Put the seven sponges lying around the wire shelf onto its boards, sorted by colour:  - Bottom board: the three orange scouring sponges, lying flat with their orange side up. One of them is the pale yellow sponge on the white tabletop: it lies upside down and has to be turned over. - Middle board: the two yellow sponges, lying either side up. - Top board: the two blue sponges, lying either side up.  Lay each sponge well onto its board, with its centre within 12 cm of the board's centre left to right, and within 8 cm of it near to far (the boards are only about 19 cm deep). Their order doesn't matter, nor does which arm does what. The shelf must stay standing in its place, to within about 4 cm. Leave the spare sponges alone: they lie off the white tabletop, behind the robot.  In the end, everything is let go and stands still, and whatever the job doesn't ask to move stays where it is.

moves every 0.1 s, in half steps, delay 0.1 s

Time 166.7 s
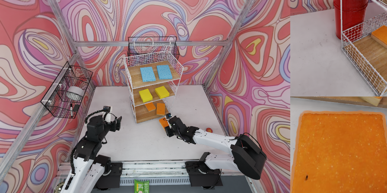C551 R540708345469576558589502545057 L452660346521542588597500477090

R435474542521504505490
R431476546521504505490
R415482546519500507490
R435480542519502507490
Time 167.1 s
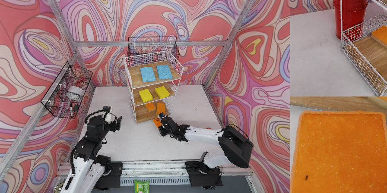C551 R529710347467576557587501550057 L452660346521542588597500477090

R439478546519504507490
R433480552519504507490
R415486558518500505490
R438484548518502505490
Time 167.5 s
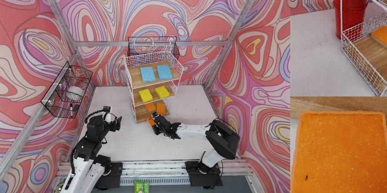C551 R518712351464575556585501553057 L452660346521542588597500477090

R445486555518502505490
R444488564517502507490
R438492569517500507490
R442492571517500507490
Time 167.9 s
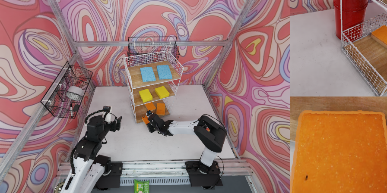C551 R509715356463575555584501555057 L452660346521542588597500477090

R457490571515502505490
R463486573515504505490
R472484565515504505490
R480486556515504505490
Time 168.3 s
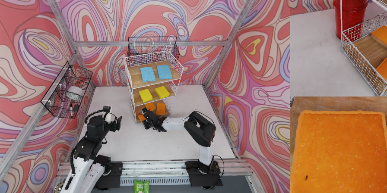C551 R502717363461574555583501556057 L452660346520542588597500477090

R485488549514504504490
R486490547514504504490
R489488545514506504490
R491488543514506504490
